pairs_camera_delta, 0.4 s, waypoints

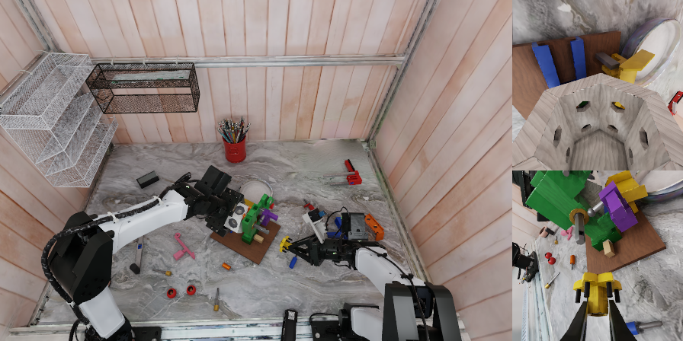R 114 227 811, -86 7 50, 50 -9 86, 18. L -65 141 862, 44 31 84, 44 -89 10, 87. Camera 858, -1 -63 -77

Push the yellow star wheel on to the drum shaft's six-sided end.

R: position x=-28 y=-24 z=-5 rotation rx=+11.1 ry=-4.1 rz=-2.4 grip=-15 | L: position x=+0 y=+0 z=+0 rotation rx=+0.0 ry=+0.0 rz=-0.1 grip=-16
